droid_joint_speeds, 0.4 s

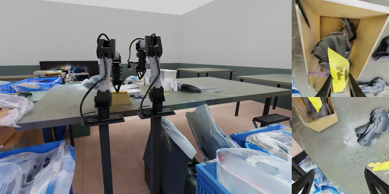R joints -3 104 102 -86 -4 -66, 340 -166 194, 5 8 -100, 89 -45 1, 90. L joints -20 113 92 -69 1 -114, 350 25 99, 1 -1 -100, 100 6 1, 27. Camera -816 211 344, 91 -33 -25, -34 -94 0

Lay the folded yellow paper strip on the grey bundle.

[0.00, 0.00, 0.00, 0.00, 0.00, 0.00, 0.01, -0.01, 0.01, -0.07, 0.08, 0.00, -0.01, 0.75]
